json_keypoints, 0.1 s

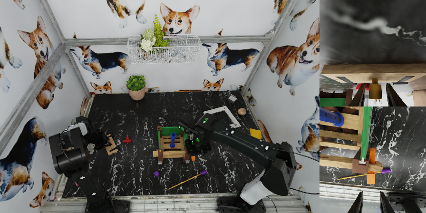R 195 -104 159, 3 0 -100, 13 -99 0, 26. L 338 355 30, 24 -43 -87, 87 49 0, 32. Camera -130 61 891, 64 -1 -76, -3 -100 -1
{"right": {"points": [191.8, -103.7, 278.5, 192.0, -81.0, 158.4, 198.1, -126.5, 158.6]}, "left": {"points": [308.7, 406.4, 134.4, 360.7, 367.7, 30.1, 315.1, 342.3, 29.9]}}

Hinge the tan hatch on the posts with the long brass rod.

{"right": {"points": [191.9, -103.6, 278.5, 192.1, -81.4, 158.4, 198.1, -126.1, 158.6]}, "left": {"points": [308.7, 406.4, 134.3, 358.8, 366.7, 30.0, 316.9, 343.3, 29.8]}}
